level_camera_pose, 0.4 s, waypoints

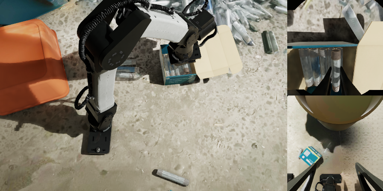R 124 442 -277, 44 90 -1, -2 0 -100, 94. L 148 709 466, 18 95 24, 97 -21 12, 19. Camera 750, 0 91 42, 100 0 0
R531611181544590499498500400094 L537677367518595524597479512019

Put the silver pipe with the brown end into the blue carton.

R531611181544590499499500400094 L537677366517595524597479512034
